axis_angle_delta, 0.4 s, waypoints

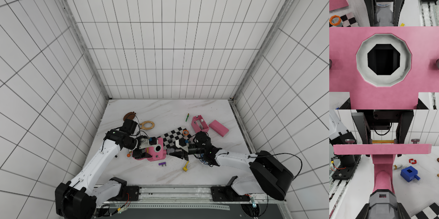R 181 23 164, -2 98 -21, 100 2 1, 33. L 178 141 180, 4 -65 -76, -100 -2 -3, 62. Camera -119 57 882, 64 1 -76, 0 -100 0

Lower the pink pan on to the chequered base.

right position: -0.1 0.8 0.0; rotation: 0.49 -0.79 0.36 0.3; gripper: 0.0
left position: 0.0 -0.3 0.2; rotation: -0.76 0.30 -0.58 1.0; gripper: 2.1
